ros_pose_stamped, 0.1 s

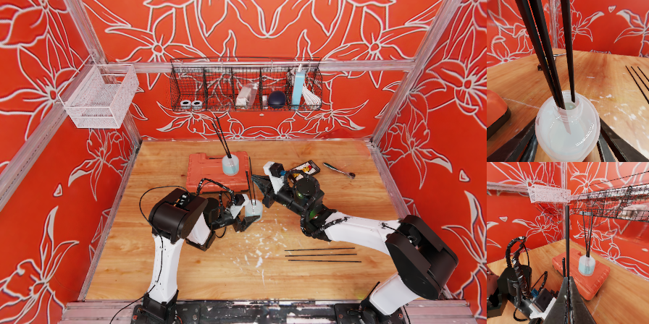R 347 32 235, 63 78 -4, 78 -63 0, 2. L 345 35 40, 41 -90 -18, -91 -41 1, 68. Camera -130 69 877, 65 0 -76, 0 -100 0
right_pose: {position: {x: 0.3468, y: 0.0321, z: 0.2354}, orientation: {x: -0.648, y: -0.312, z: -0.627, w: 0.300}}
right_gripper: {position: 0.0023}
left_pose: {position: {x: 0.3448, y: 0.0353, z: 0.0400}, orientation: {x: 0.646, y: -0.413, z: 0.539, w: 0.349}}
left_gripper: {position: 0.0678}

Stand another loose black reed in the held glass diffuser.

right_pose: {position: {x: 0.3496, y: 0.0356, z: 0.2224}, orientation: {x: -0.647, y: -0.312, z: -0.628, w: 0.299}}
right_gripper: {position: 0.0000}
left_pose: {position: {x: 0.3451, y: 0.0353, z: 0.0401}, orientation: {x: 0.646, y: -0.413, z: 0.539, w: 0.349}}
left_gripper: {position: 0.0594}
